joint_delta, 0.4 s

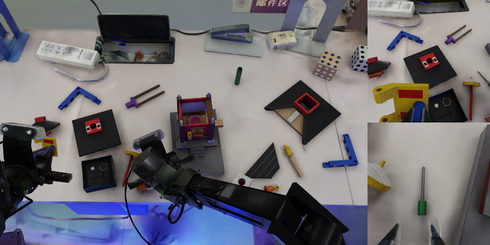R joints 57 118 77 -13 22 23, 334 76 43, 61 25 -76, 41 -91 3, 25. L joints 2 46 47 -34 9 7, 287 285 225, 81 -14 -57, -16 -99 1, 10. Camera 0 -2 862, 48 1 -88, -1 -100 -1

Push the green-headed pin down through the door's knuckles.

R499498495503505501499 L500500500500500500490
